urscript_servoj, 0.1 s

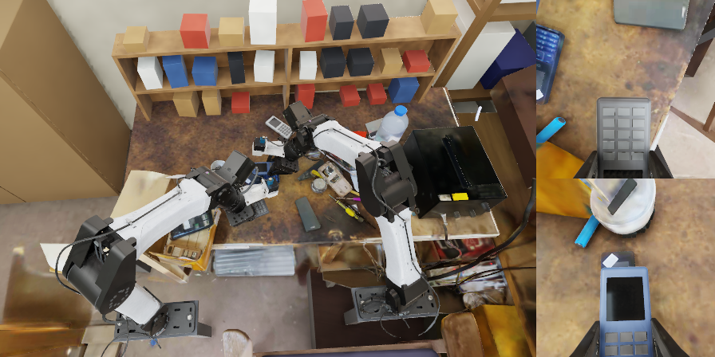R joints 25 129 99 -42 -33 -57, 408 -17 63, 0 61 -80, 100 -4 -3, 44. L joints -41 95 66 -45 9 29, 250 57 104, 11 -30 -95, -95 -31 -1, 44. Camera -86 19 914, 47 -3 -88, -7 -100 -1
servoj([0.4378, 2.2516, 1.7246, -0.7380, -0.5777, -0.9967]) # right
rq_move(137) # right
servoj([-0.7157, 1.6541, 1.1591, -0.7885, 0.1565, 0.5131]) # left
rq_move(137) # left

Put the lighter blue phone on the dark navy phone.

servoj([0.4384, 2.2303, 1.7167, -0.7314, -0.6083, -1.0251]) # right
rq_move(165) # right
rq_move(166) # left
